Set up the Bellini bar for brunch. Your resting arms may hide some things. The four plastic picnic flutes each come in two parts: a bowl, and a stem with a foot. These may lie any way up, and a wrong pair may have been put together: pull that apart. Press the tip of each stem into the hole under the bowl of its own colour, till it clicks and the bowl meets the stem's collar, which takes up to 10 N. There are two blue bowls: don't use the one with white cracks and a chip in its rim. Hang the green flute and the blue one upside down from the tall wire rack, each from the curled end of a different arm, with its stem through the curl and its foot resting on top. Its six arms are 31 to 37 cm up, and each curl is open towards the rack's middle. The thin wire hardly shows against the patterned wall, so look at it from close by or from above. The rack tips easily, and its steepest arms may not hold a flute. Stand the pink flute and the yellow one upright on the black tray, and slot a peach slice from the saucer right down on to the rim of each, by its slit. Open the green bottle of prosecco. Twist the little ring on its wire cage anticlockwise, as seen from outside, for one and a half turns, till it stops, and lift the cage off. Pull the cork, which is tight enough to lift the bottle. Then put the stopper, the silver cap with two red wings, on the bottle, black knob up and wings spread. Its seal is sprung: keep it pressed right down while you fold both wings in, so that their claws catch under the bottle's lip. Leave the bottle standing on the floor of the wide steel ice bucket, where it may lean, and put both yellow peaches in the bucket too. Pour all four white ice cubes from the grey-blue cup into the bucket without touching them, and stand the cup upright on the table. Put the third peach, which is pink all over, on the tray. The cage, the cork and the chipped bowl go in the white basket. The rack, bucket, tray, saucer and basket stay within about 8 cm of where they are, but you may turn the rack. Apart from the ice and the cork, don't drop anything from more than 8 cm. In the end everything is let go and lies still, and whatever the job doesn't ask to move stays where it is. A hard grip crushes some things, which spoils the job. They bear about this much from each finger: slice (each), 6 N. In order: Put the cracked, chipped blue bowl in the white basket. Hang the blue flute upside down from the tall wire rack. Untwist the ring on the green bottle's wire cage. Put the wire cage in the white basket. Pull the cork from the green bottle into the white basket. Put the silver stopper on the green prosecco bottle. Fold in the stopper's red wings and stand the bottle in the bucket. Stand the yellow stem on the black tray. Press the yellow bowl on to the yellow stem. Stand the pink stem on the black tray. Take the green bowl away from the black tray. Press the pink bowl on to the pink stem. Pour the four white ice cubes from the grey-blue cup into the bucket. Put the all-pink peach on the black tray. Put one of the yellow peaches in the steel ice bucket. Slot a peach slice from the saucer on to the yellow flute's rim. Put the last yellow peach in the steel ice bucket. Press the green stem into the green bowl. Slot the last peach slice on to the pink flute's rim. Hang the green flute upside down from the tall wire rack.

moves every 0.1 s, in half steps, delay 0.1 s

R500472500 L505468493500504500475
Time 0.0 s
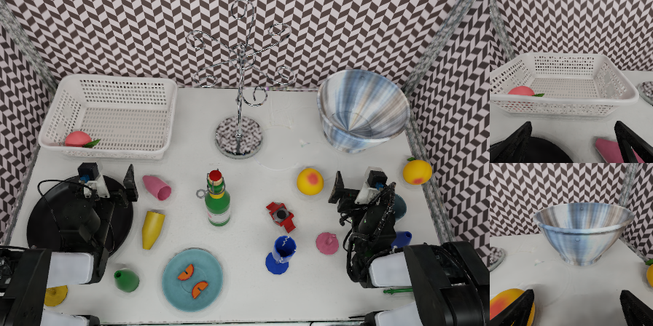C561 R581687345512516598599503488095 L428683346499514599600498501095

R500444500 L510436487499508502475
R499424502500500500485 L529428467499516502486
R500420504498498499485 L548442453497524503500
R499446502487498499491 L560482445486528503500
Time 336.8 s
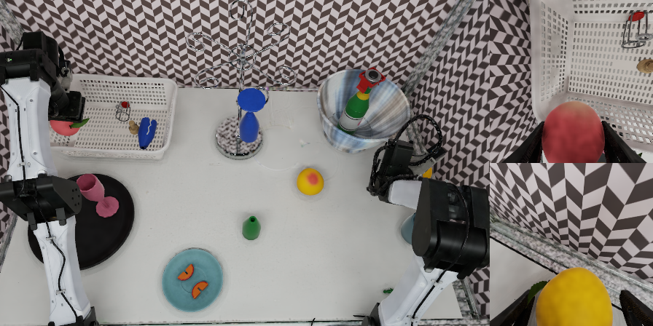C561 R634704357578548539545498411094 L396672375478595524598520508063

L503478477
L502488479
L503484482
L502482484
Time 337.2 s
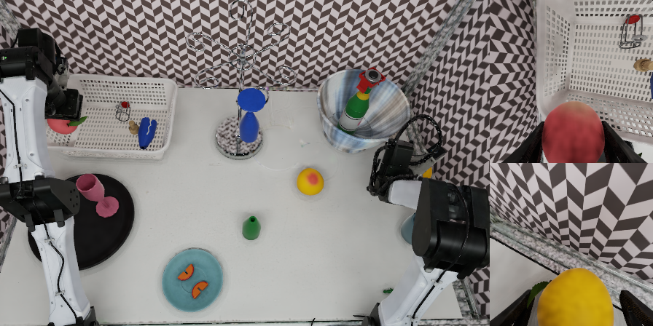C561 R634704358578548539546499411094 L396672374478595523598520508063

L502480484
L502480484
L502480484
L502480484
L502480484
L502480486
L501478487
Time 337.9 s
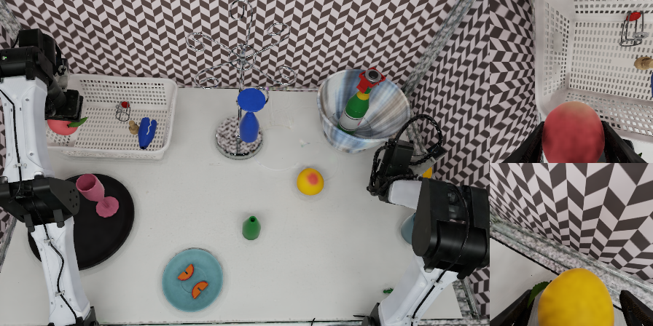C561 R634704358578548540546499411094 L396671373478595522598520508063

L502486490
L503498493
L502506494
L502510494
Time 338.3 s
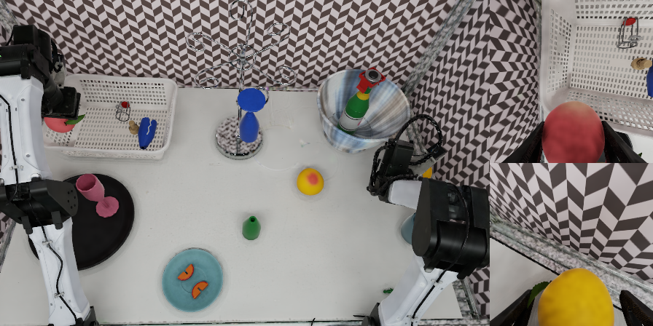C561 R634704358578548540546499411094 L396668373478594525598520509063

L502508494
L502508494
L502508494
L502508494
L502508494
L502508494
L500506494
L500504496496500498490
L501502498498500499490
L500500500
hold
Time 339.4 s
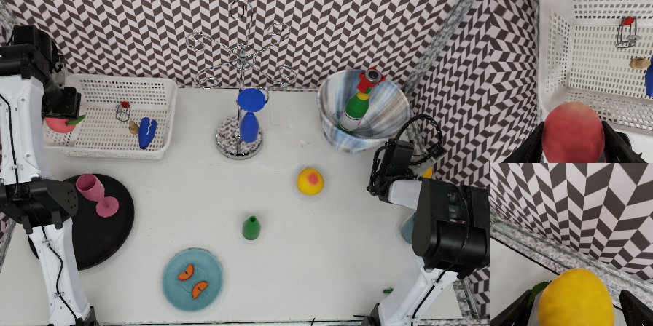C561 R634704358578548540546499411094 L397668373479595525598519508063

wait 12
L501498498500500500490
L500490496503498499490
L499478491506498496490
L501462483509496493490
L503448471513492490490
L502432458517490490490
L504426448522488490490
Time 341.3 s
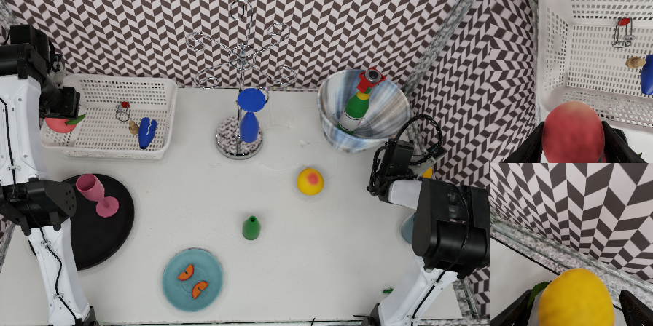C561 R634704358578548540546499411094 L398667368483596521598515509063

L503420467536488491490
L496418498551488493490
L498440506549488492490
L498458504544488492490
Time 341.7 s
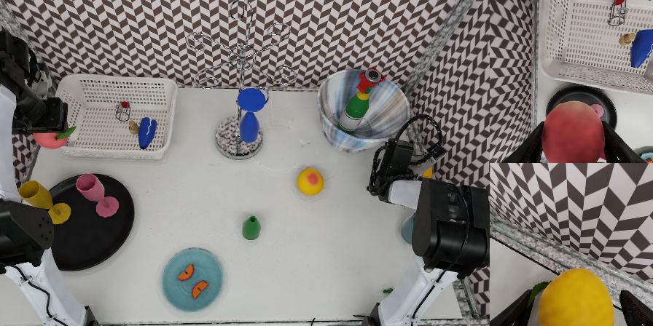C561 R634704358578548540546499411094 L400657353488596525598509516063

L500464504542490493490
L500464511541492495490
L496464520540494497490
L493468532535494499490
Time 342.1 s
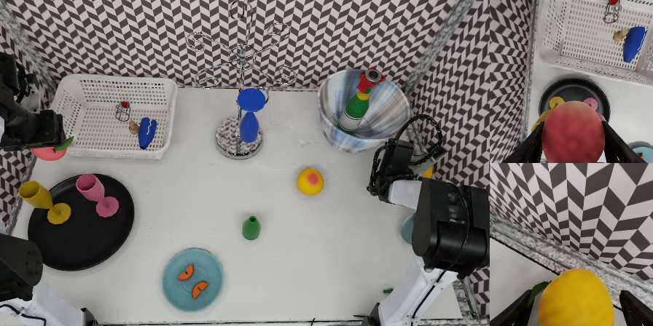C561 R634704358578548540546499411094 L402656345491595531598503520063

L489472541532496500490
L486474548529496503490
L487478547525498502490
L486474544524498504490
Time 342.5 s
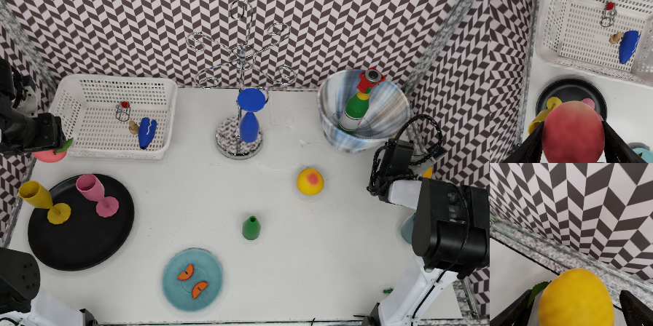C561 R634704358578548540546499411094 L403656345492594534598501521063

L486474544524498504490
L486474544524498504490
L486474544524498504490
L486474544524498506490
L484474543524498506490
L484474543524498506490
L484474543524498506490
L484474543524498506490
L484474543524498506490
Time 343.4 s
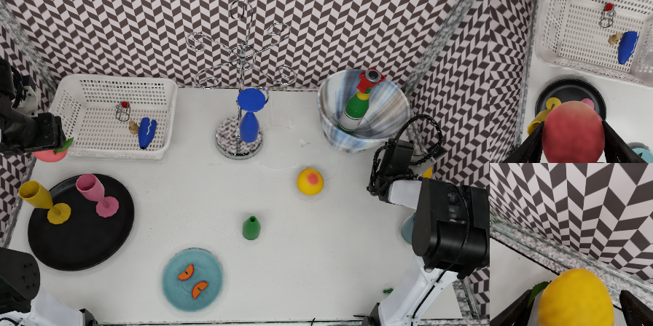C561 R634704358578548540546499411094 L403656345492593535598500521063

L486476540522498505490
L490478535520498504490
L493482527516498502490
L494484524514498504490
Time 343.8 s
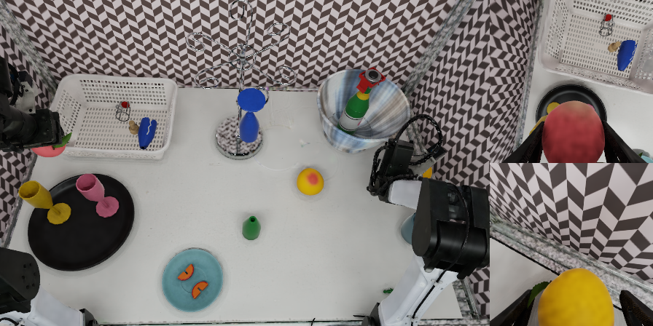C561 R634704358578548540546499411094 L401654348491592539598500522063

L496486520512500503490
L497486518512500503490
L497486518510500502490
L497486518510500502490
L497488518510500502490
L495486517510500502490
L497488518510500502490
L497488518510500502490
L497486518510500502490
L497486518510500502490
L497488518510500502490
R500500500500500500460 L505486489514498504490
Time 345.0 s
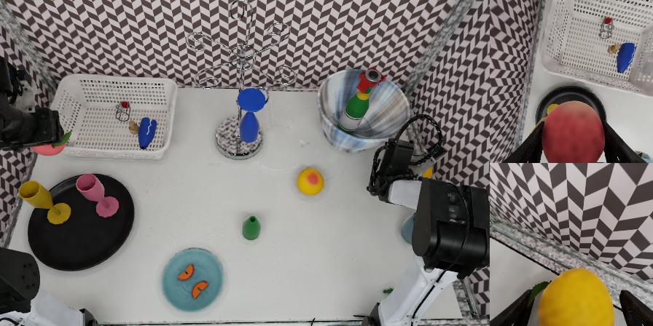C561 R634704358578548540546499411094 L401654348491591540598500522063

R500500500500500500460 L512486460516494504490
R500500500500500500460 L519484434519492506490
R500500500500500500460 L512474460521494507490
R500500500500500500460 L506474466520494508490
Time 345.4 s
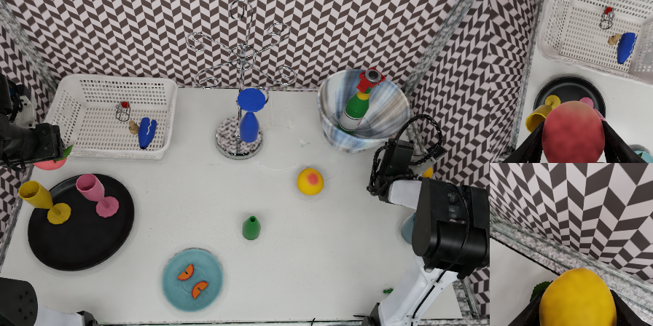C561 R634704358578548540546499411065 L405654336490590542597499525063

R500500500500500500460 L500484463518492508490
L501496444514490508490
L499490456514492508490
L497494460518492510490
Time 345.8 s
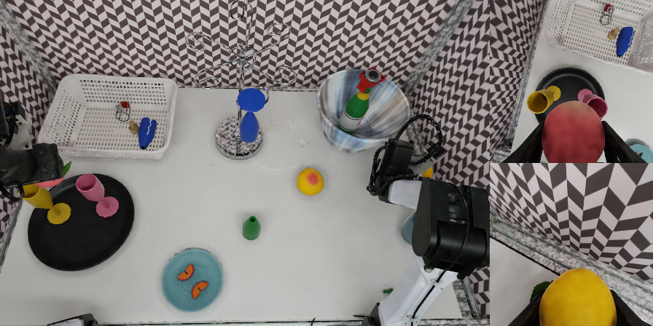C561 R634704358578548540546499411065 L407652326488588546596499527063

L493512458516492509490
L493530443514490508490
L489514463514490508490
L488522476516492509490
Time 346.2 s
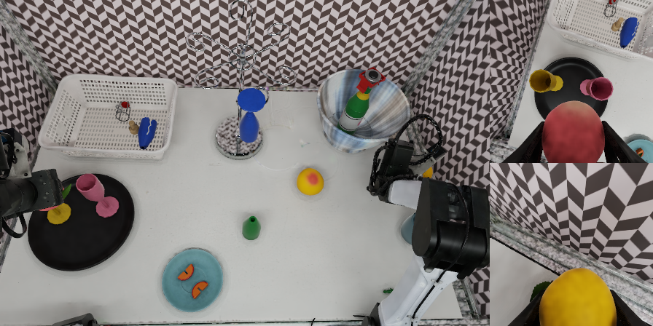C561 R634704358578548540546499411065 L408657314485586549595500531063

L487538484518492510490
L489562474516490509490
L489540485516492509490
L487534499520490508490
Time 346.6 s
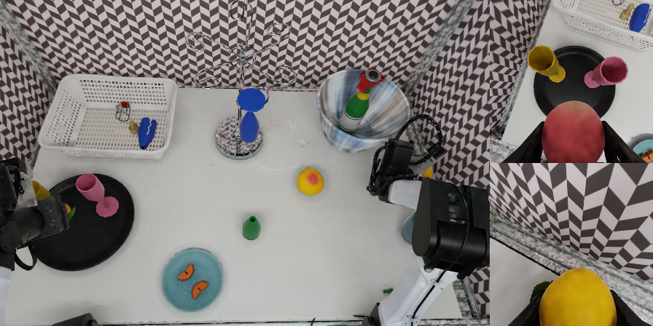C561 R634704358578548540546499411065 L409666306482585550594500534063

L484542508520490508490
L486568503518490508490
L484546506516490509490
L482542516520490510490
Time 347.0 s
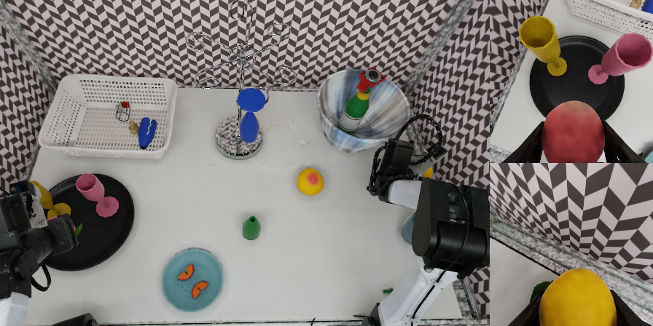C561 R634704358578548540546499411065 L409678302480583552593499537063

L480544526523490512490
L483562525522490509490
L481556529518492508490
L481538540518494508490
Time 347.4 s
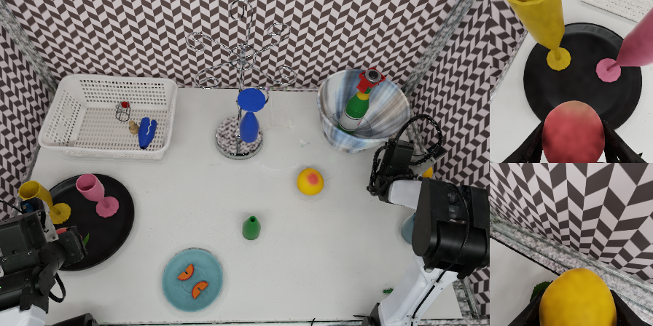C561 R634704358578548540546499411065 L408690301477581554591499541063

L481510542520496510490
L481512540516498509490
L483514536514498508490
L484520532512498507490
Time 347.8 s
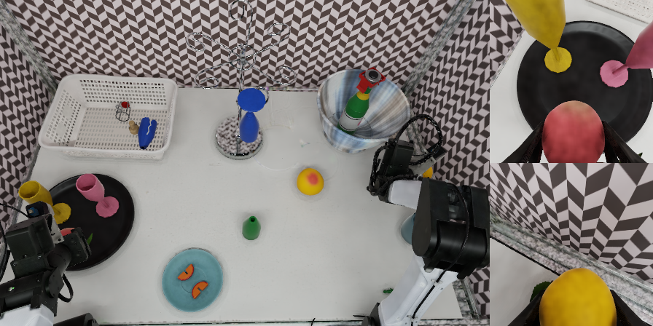C561 R634704358578548540546499411065 L407694304475578557591499542063

L488512528510500506490
L488506528510500506490
L488502528510500506490
L489508526510500506490
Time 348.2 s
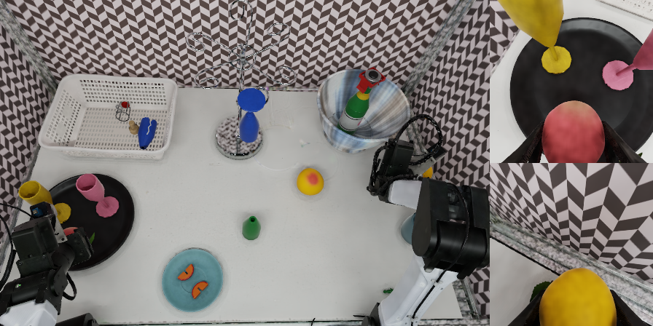C561 R634704358578548540546499411065 L407697305475578557591499542063

L489512521508500506490
L489510521508500506490
L491508522508500506490
L491504522508500506490
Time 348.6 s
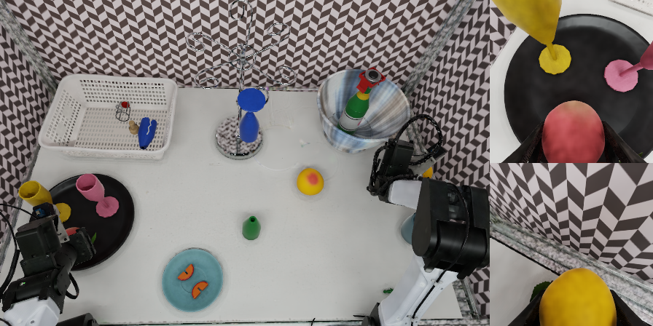C561 R634704358578548540546499411065 L407700306475578557591499542063

L492498520508500506490
L492494518508500506490
L493492517508500506490
L492494514507500505490
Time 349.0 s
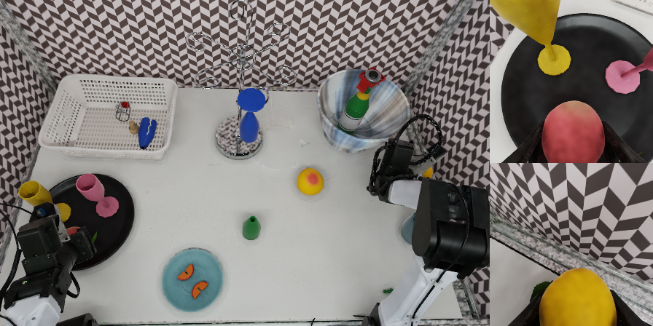C561 R634704358578548540546499411065 L406701306475578558591499542063

L492496514507500505490
L492496514507500505490
L492496514507500505490
L495496513507500505490
L495498513505500504490
L493498512505500504490
L493498512505500504490
L493496512507500505490
L492496514507500505490
L493496512507500505490
L495496513505500504490
L493496512505500504490
R495474496 L492502514505500504490
R488446493 L492504514507500505490
R483420489 L491506516507500505490
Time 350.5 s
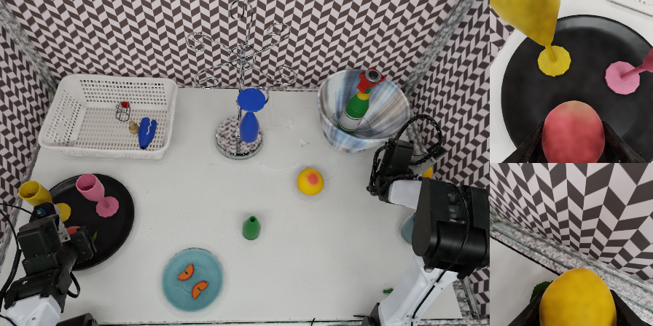C561 R634704357578549539546497411065 L406701307474577558591498542063

R481398488 L491508516507500505490
R478390491 L490504518507500505490
R478400484 L491500516507500505490
R480408481494500504490 L493498512505500504490
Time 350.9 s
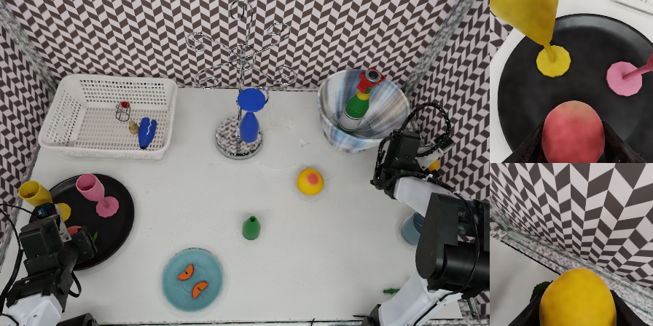C561 R631689357577548542547500412065 L406702307474577559591498542063

R479412478491496507490 L494498510504500506490
R472410490485486515490 L494500510504500506520
R462414504481474525490 L494500510504500506520
R452424517476466531490 L494500510505500504518
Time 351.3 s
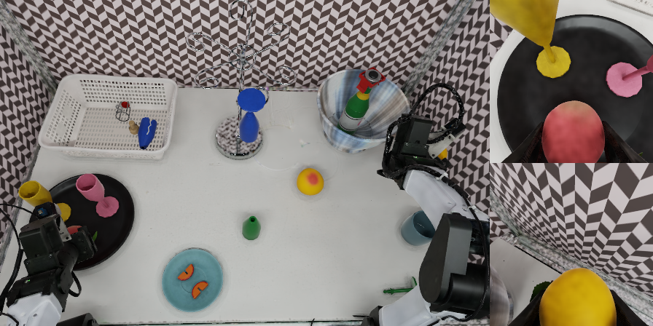C561 R628674359573553544551500414065 L406702307474577559591498542080

R444438520471462533490 L492498510505500504500
R434454523466460534490 L494498510505500504500
R431468525464460535490 L494498510505500504500
R427494530459460535490 L494500510
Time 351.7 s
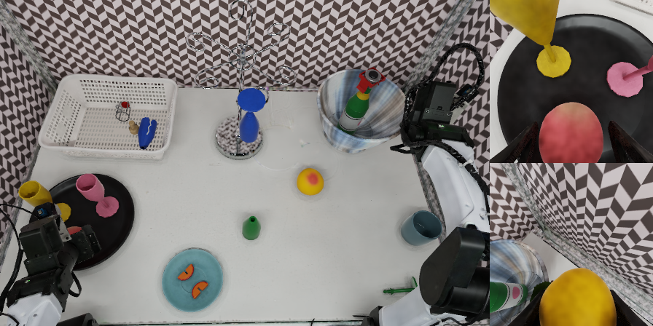C561 R621658367556564553566505425065 L406703307474577559591498542081

R423510529457460536490 L494500510
R417522528458458534490 L499480502
R410528528459458535490 L503460493504500506500
R414550525461456536490 L506442485
